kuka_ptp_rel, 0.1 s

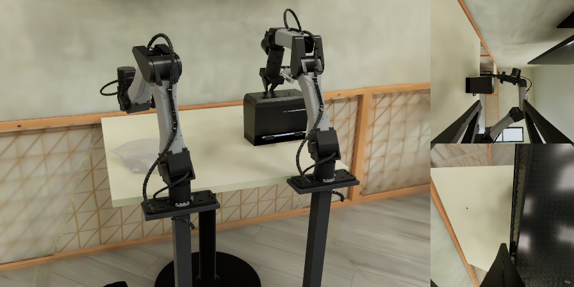R joints -4 126 127 -76 -2 84, 482 -257 173, 26 2 -96, -96 -3 -26, 0. L joints 13 103 53 51 74 -91, 430 168 240, 49 -87 1, 0 1 100, 65. Camera -1004 455 613, 88 -29 -37, -31 -95 0

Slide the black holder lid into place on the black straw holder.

R: PTP_REL {A1 0.02, A2 0.03, A3 -0.04, A4 0.07, A5 0.05, A6 -0.23}
L: GRIP(65.8)
